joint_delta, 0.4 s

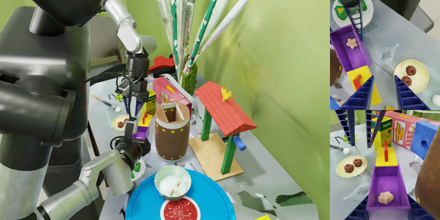R joints 14 -19 37 -115 126 -39 27, 200 90 81, 31 86 -40, 94 -35 -1, 52. L joints -53 87 -75 -127 -83 -52 -6, 184 196 124, -26 -38 -89, -78 62 -4, 37. Camera 169 -611 851, 14 73 -67, 98 -19 0

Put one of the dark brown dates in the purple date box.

R500500500500500500500459 L506497404487296515483500
